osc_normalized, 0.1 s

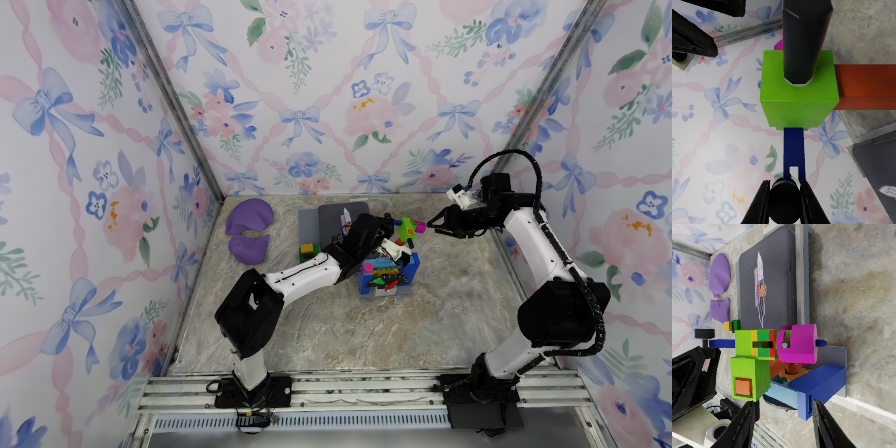R 383 -214 251, 33 65 -69, 5 -74 -67, 43. L 397 -78 250, 74 -60 -30, -4 39 -92, 21. Camera -116 85 900, 62 -1 -78, -1 -100 0

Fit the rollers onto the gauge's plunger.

[0.000, 0.000, 0.000, 0.000, 0.000, 0.000, 0.07, 0.000, -0.001, 0.003, 0.000, 0.000, 0.000, 0.80]
